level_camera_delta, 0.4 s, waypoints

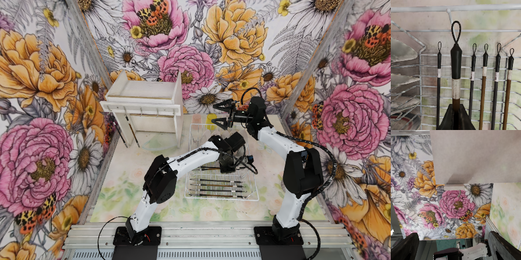R 90 542 562, -99 1 14, 1 100 -2, 87. L 171 741 391, 34 93 10, -1 11 -99, 7. Camera 873, 0 76 65, 100 0 0

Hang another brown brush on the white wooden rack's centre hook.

R500500500500500500499 L483403529532472470493
